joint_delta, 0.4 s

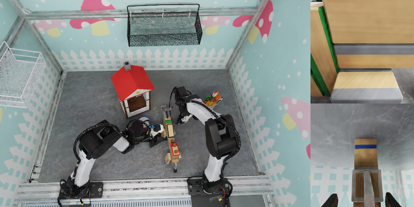R joints 17 107 73 -47 44 -103, 382 -310 87, 31 -64 -71, 89 45 -2, 59. L joints -47 125 45 63 36 7, 251 -109 38, 10 -97 -24, -99 -12 6, 30. Camera -105 -27 986, 51 -3 -86, -3 -100 2

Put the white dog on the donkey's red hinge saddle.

R481511478568498462501 L499521498555499501470
